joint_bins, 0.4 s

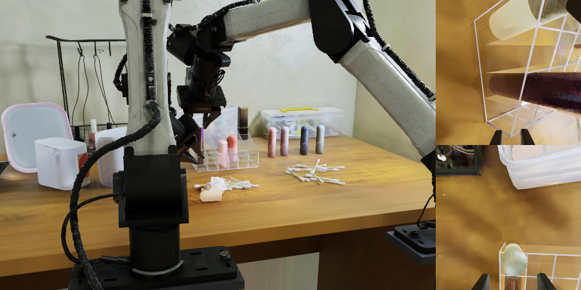R joints 39 136 124 -51 16 32, 473 93 96, 52 6 -85, 6 -100 -3, 37. L joints -3 106 54 -5 36 -20, 397 106 38, 40 -61 -68, -7 -76 65, 15. Camera -484 261 292, 94 -22 -25, -22 -97 0

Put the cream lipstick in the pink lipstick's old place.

128 129 131 126 129 129 96 128 128 128 128 128 128 37
